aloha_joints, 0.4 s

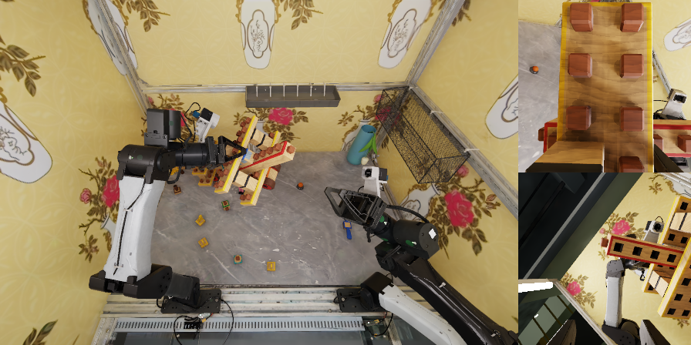R joints 30 36 33 45 -35 86, 138 -113 475, 25 80 54, 63 29 -72, 47. L joints -10 81 117 -71 51 -23, 265 126 479, 37 -85 -37, -44 -51 74, 63. Camera -141 58 882, 65 1 -76, 0 -100 -2
[-0.176, 1.418, 2.034, -1.247, 0.895, -0.398, 0.72, 0.525, 0.632, 0.574, 0.783, -0.604, 1.497, 0.53]

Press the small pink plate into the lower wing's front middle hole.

[-0.263, 1.617, 2.225, -1.336, 0.628, -0.269, 0.25, 0.645, 0.738, 0.785, 0.606, -0.454, 1.572, 0.53]
